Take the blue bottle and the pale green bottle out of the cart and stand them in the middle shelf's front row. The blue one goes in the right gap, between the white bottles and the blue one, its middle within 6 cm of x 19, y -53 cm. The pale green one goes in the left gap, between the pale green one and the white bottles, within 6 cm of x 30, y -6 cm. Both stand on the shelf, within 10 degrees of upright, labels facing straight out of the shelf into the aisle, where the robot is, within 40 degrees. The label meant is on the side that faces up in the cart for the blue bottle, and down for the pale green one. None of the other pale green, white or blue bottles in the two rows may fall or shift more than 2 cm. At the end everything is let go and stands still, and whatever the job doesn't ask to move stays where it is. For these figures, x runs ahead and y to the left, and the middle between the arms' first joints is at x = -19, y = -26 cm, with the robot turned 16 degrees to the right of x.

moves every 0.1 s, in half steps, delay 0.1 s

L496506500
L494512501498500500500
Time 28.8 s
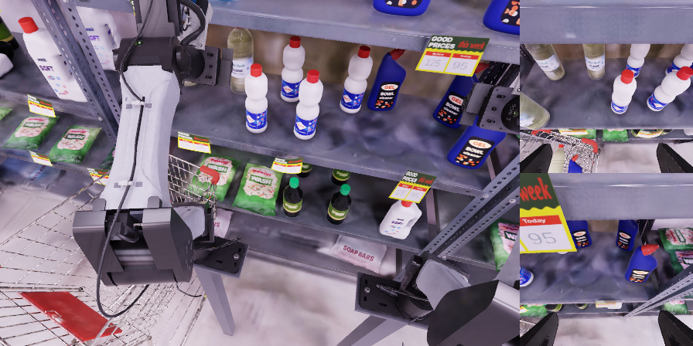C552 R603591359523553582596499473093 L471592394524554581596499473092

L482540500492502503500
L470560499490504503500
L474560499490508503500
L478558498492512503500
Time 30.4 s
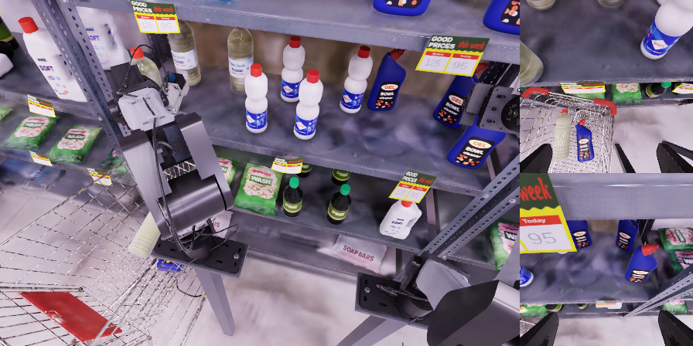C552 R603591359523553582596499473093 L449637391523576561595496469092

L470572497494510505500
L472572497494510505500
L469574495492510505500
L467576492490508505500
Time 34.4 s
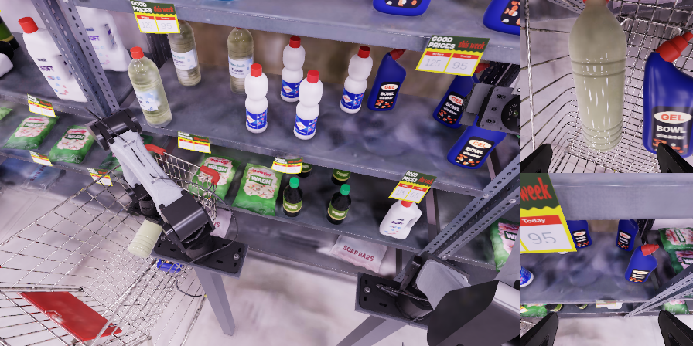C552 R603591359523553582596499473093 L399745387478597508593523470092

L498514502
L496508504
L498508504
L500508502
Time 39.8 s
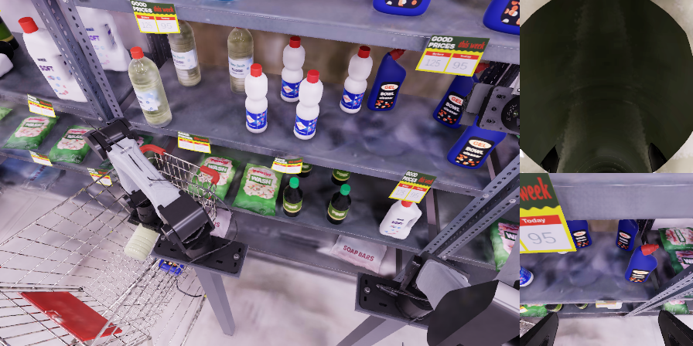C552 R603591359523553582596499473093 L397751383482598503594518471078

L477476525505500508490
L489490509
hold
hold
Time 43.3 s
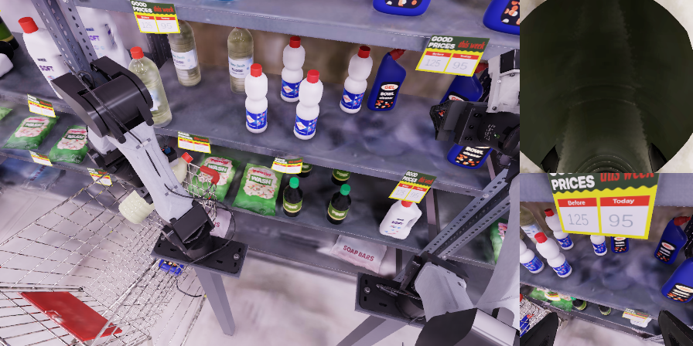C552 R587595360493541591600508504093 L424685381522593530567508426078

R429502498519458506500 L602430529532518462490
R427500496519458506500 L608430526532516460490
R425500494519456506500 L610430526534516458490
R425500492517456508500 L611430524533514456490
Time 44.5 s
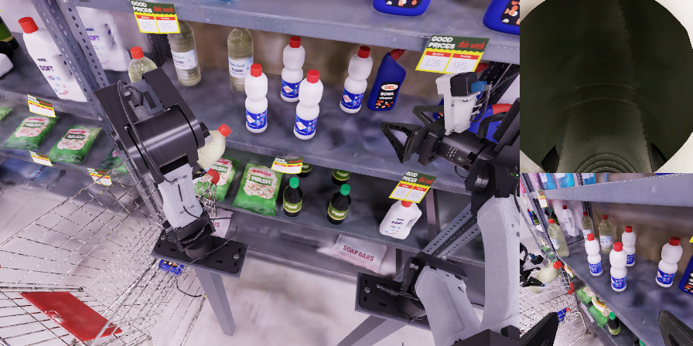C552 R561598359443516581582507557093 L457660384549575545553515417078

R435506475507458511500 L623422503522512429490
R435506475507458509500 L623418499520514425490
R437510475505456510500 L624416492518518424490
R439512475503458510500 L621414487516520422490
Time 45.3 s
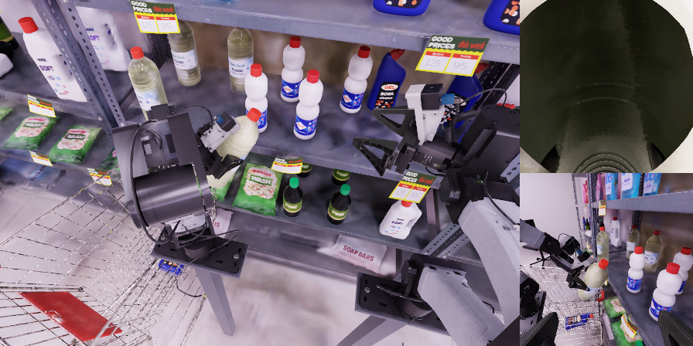C552 R544599355416503555555500584093 L483647384572550549549514414078

R453510473500464504500 L608408444494546428490
R461510476496470504500 L604410436491550433490
R474508481496480502500 L599412427489554437490
R484506484496486502500 L594416421486556443490
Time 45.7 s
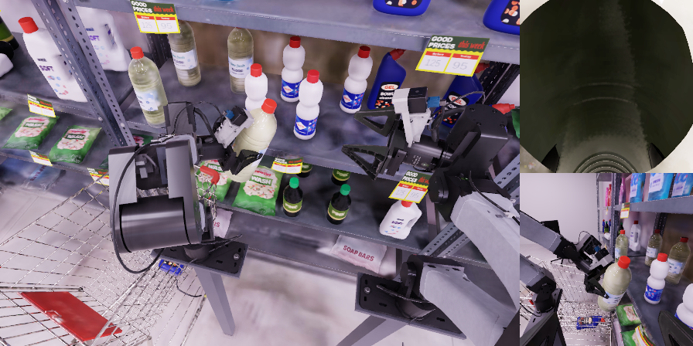C552 R538600352409500541541499591093 L496638381585533542540512409078

R491504487496490502500 L587420412480558448490
R491504489496492502500 L580426407477560456490
R493504491496492500500 L572434406476560462490
R493504491496494500500 L564444408477558470490
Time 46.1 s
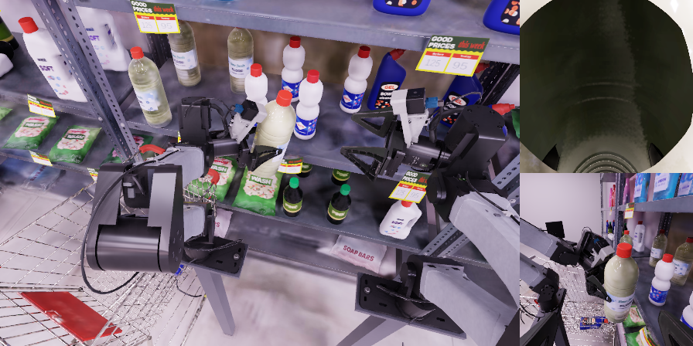C552 R537600352408500539539499592093 L508627374595516526525510404078

R493502493 L551456418475552477490
R495500494 L540470427474544485490
L532478440477538488490
L525484451483532492490
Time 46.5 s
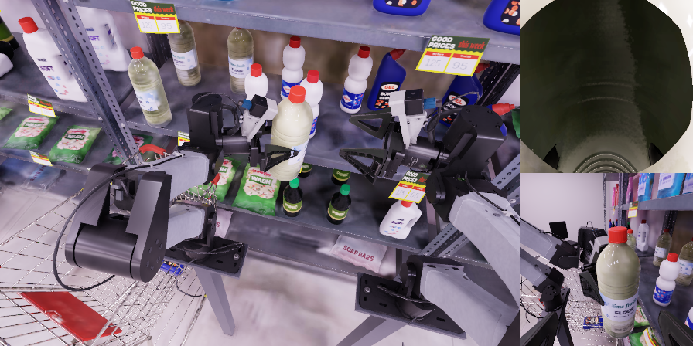C552 R536601351407500537537501593093 L517619365599505508508505400078

L520488460485528496490
L513498470486524498490
L511496475490522497490
L513496474492520497490
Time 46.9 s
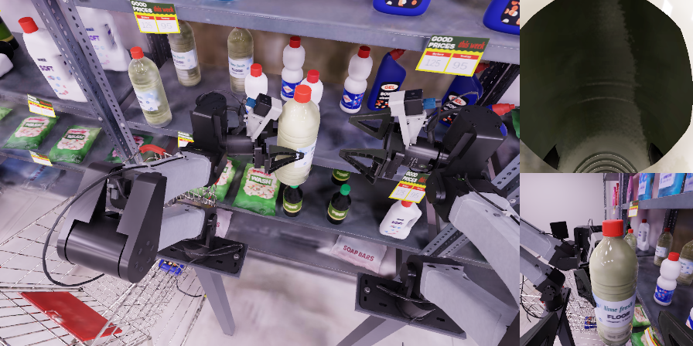C552 R536601351407500537537501593093 L519616361600502501501502400079

L515500474488522499490
L515502476490520499490
L514502480492518499490
L510504485492516501490
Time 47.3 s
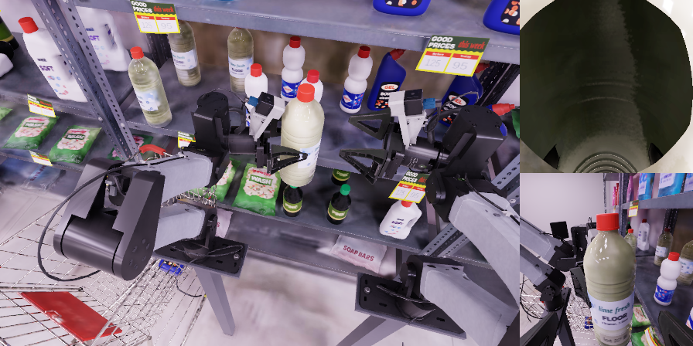C552 R536601351407500536536502593093 L521613359600500496496502400079

L507510489490514503490
L503510492492512503490
L503508492494512503490
L503508492494512503490
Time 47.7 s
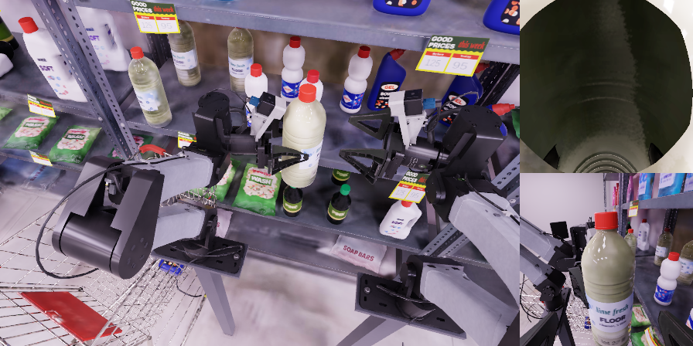C552 R536601351407500536536502593093 L522614358600500495495501400079

L503506492496510500490
L503502494498510500490
L504500496498506500490
L502500496
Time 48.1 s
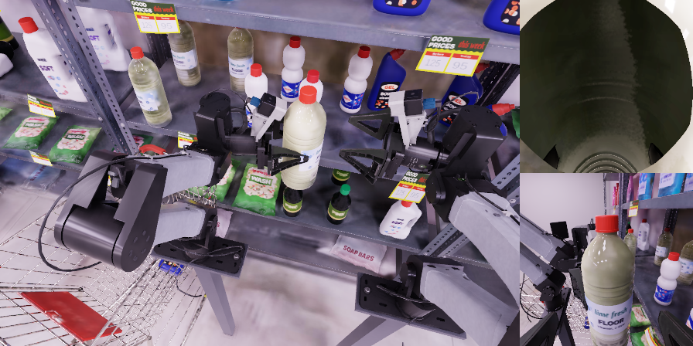C552 R536601351407500536536502593093 L522615357600500491491499400079

hold
L500496502
L500496504
L500496504
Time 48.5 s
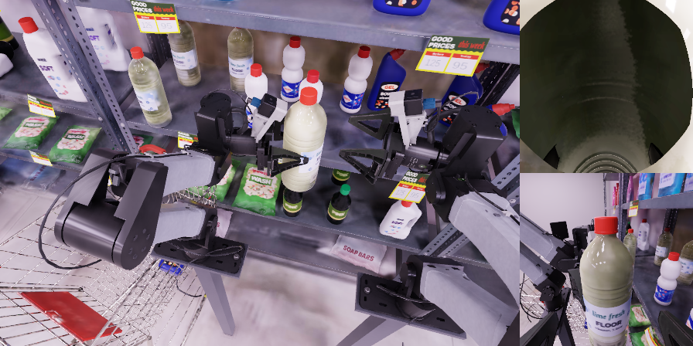C552 R536601351407500536536502593093 L522615357599500490490498401079

L500496504
L500496504
L500496504
L500496504
L512492499
L522486496
L545476487
L563464485506496497490
L554464494510492497490
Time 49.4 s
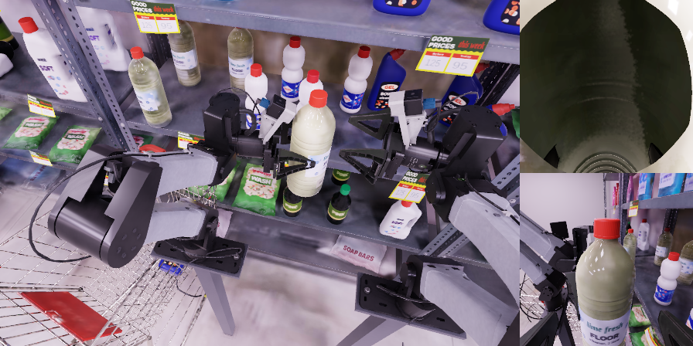C552 R536601351407500536536502593093 L527615353599502485485494401079

L545470503510488495490
L539480508510486495490
L543484505508486495490
L544482501508488495490
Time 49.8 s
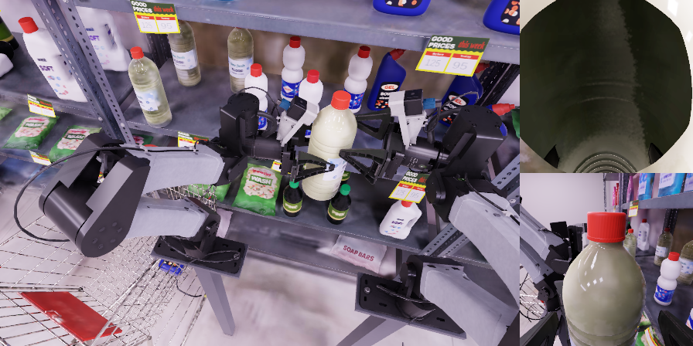C552 R536601351407500536536502593093 L535614350599503485485493401079

L541476504509490493490
L537470506511490491490
L527470509511490491490
L519470510511492491490
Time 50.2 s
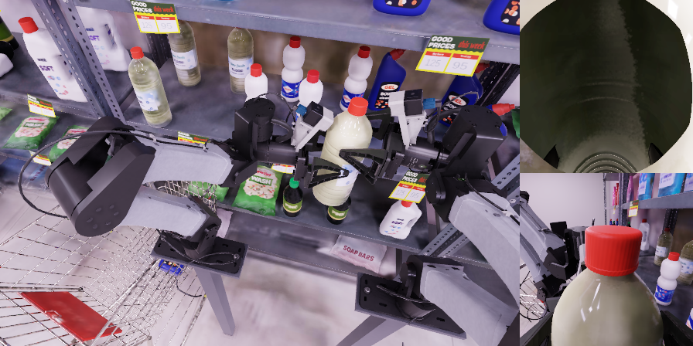C552 R536601351407500536536502593093 L541615348599505486487493401079

L511468509511494491490
L507466509511494491490
R500498500502500500460 L505464506513496489490
R500498500500500500460 L505466506511498489490
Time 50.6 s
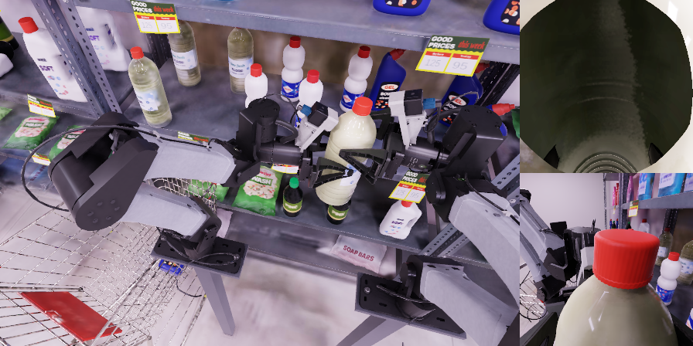C552 R536601351407500537537502593086 L542615349599506488489493401079

R498492496504496500460 L502480504509498493490
R498486496506496499460 L500490504506498495490
R497472494512496499460 L500512502500498502490
R497458492520496498490 L498534500495498509490
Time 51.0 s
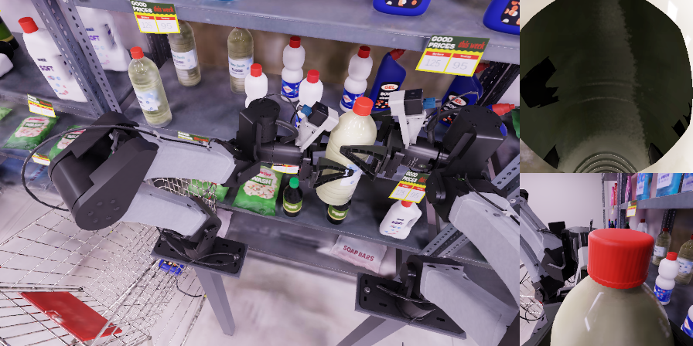C552 R536601351407500538538501593079 L542615349599505488489493401079

R497460494518496498490 L498534500495498509514
R497462494518496498490 L498534500495498509514
R497462494518496498490 L486534500495498509512
R499458492520498498490 L470556497489498513500
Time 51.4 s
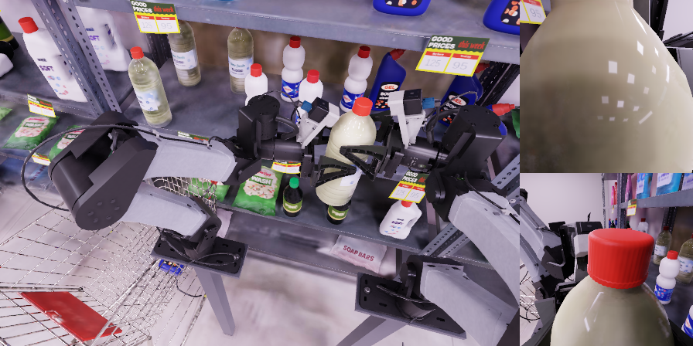C552 R536602351407501537537503593079 L543612349599502488488496401091

R499458492520498498490 L440564501488498515500
R499456492520498498490 L416576503486498520500
R499458492520498498490 L409586496482502520500
R499460492518498498490 L416598503478504523500
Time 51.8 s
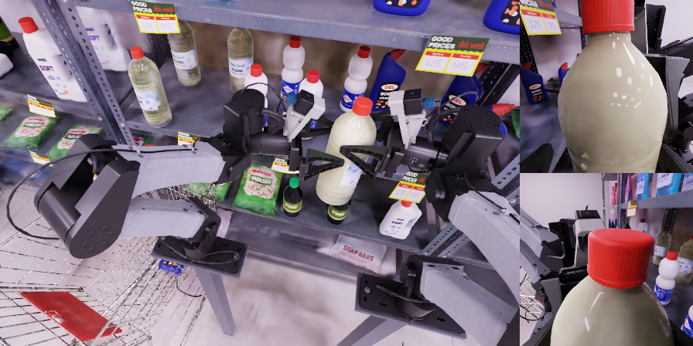C552 R536601351407500537537501593079 L535609352600502493493498400091

R500466496514498498490 L424614508471504525500
R500474502508500499490 L432614505468506524500
R500486504 L438608507470502517500
R503496506 L441602513469498513500
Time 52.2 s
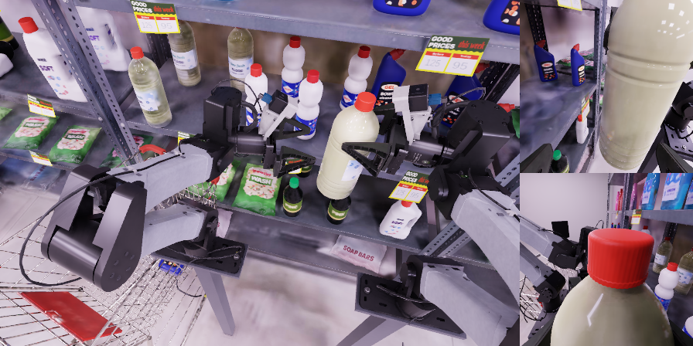C552 R536597350406498535535494594079 L523617358599510497498489401091

R502502504 L444600518469494511500
R502502504 L444592518471490511500
R500502504 L444584518475486509500
R500502504 L443580516479484508500
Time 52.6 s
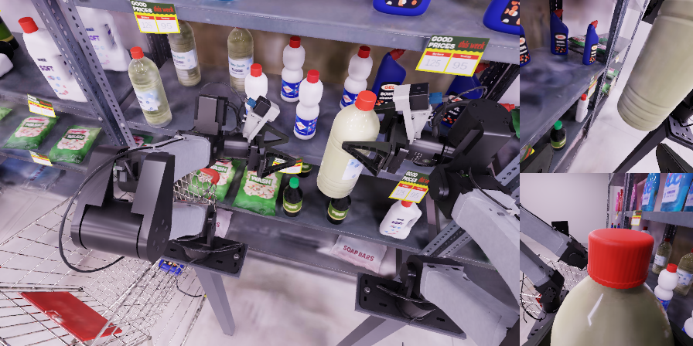C552 R536596350406498535535494594079 L514628366598519504509473404091

R498502504 L443582514479482508500
R493502511500506500490 L443584510477482509500
R486504518500508502490 L442584506477482511500
R475506531500514502490 L440584503475482513500
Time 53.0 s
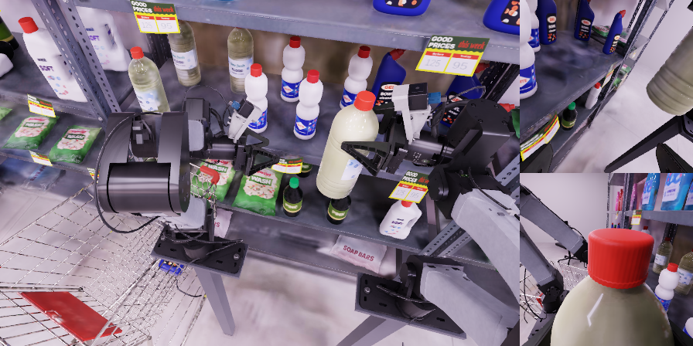C552 R535596350406498535535495594079 L504637373596525514523463410091

R471510543498520502490 L439584499475482515500
R462516560496530500490 L437584495473482515500
R456516573498538500490 L436584489471482513500
R454512579502542500490 L438582485469484513500
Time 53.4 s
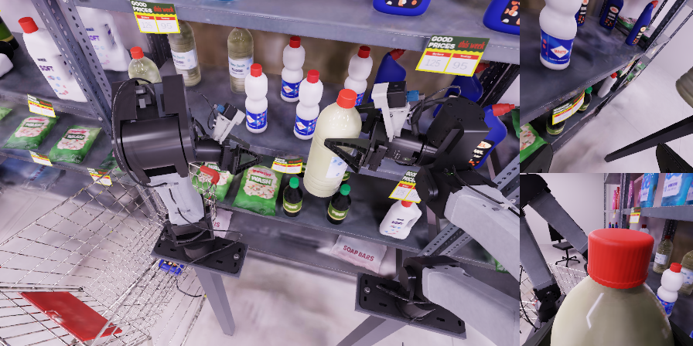C552 R528599354408499538538498592079 L493646380591534523537458417091

R455506585504548500490 L439578481467484512500
R457496587508552501490 L439576477465484510500
R457488583510552501490 L441574472462484506500
R459484583510554503490 L444574468462486504500
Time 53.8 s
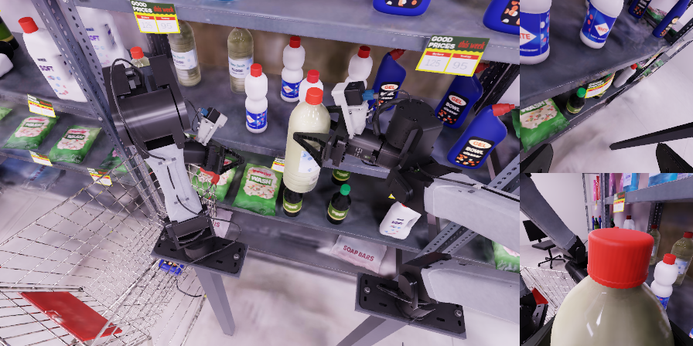C552 R517604363415504553553501585079 L480655385584545530550455426091

R461480581510554503490 L448572466462488502500
R458476577511554505490 L449570461460488502500
R458472575513554505490 L451568459460486500500
R458468571513556507490 L453568459460486498500
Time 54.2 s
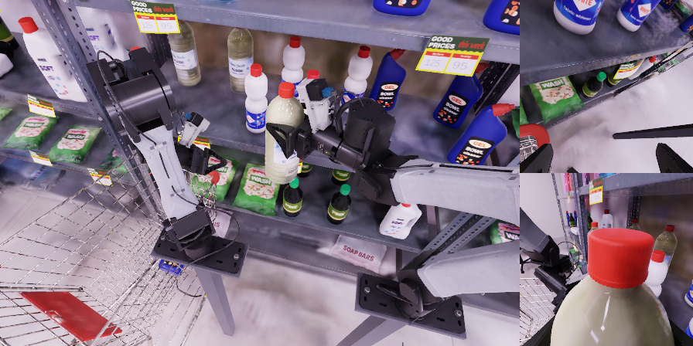C552 R506609373428507569569499572079 L466663388577554533561452436091

R457466569513556509490 L457568456457484497500
R459464565513558509490 L461568456457484495500
R459464563513558511490 L463566454457484493500
R460464559513558511490 L463568454457482493500
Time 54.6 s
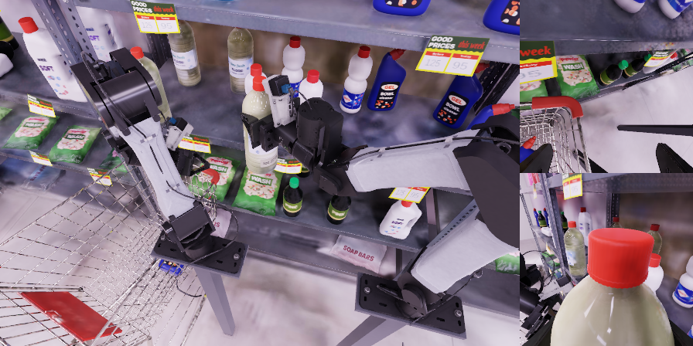C552 R494611383445508583583496555079 L453671391570563534569452447091

R462466555511558511490 L467568453457482491500
R461470551511558511490 L471572453457482491500
R461472549509558511490 L473574455457482493500
R461478545509558511490 L478578450459482492500
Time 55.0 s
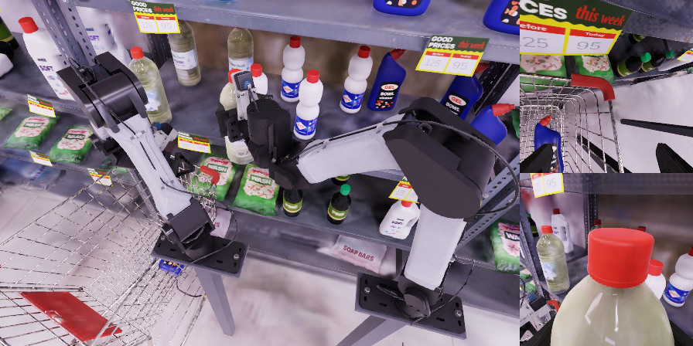C552 R482612392467505594594494534079 L440679393564570533576450459091

R462482540509558511490 L478582450459484494500
R479484528507550509490 L484588445459484494500
R494484517505540508490 L490594443459486496500
R505480511505532508490 L497594440462488498500
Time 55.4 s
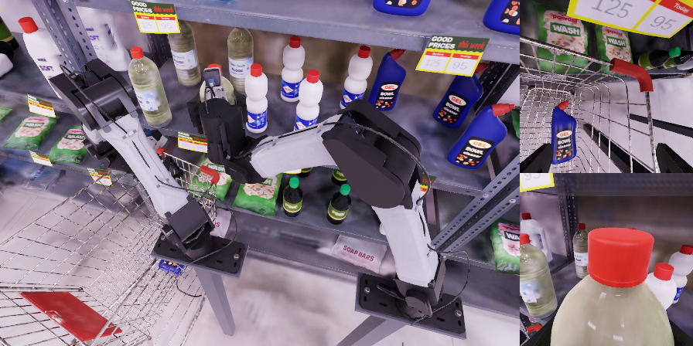C552 R472614398489502599599495511079 L429689394555578531583453469091

R511474507507524509490 L505600433462492500500
R512472501507514507490 L510604428462494500500
R511474495505508506490 L516606422462496500500
R507472493505506506490 L525610415462498502500
